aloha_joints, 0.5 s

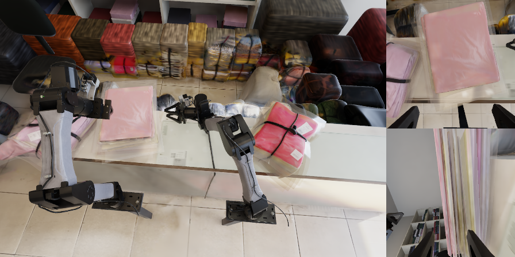R joints 30 137 84 39 -59 80, 417 119 106, 2 99 -12, -6 -12 -99, 43. L joints 13 76 98 -84 6 11, 274 338 317, 47 2 -88, 1 -100 -1, 92. Camera -111 -38 937, 48 3 -88, 8 -100 1
[0.222, 1.332, 1.717, -1.463, 0.104, 0.197, 1.00, 0.526, 2.389, 1.469, 0.673, -1.024, 1.397, 0.47]

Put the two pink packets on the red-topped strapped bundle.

[0.222, 1.332, 1.717, -1.463, 0.104, 0.197, 1.00, 0.552, 2.510, 1.526, 0.951, -1.051, 1.541, 0.46]
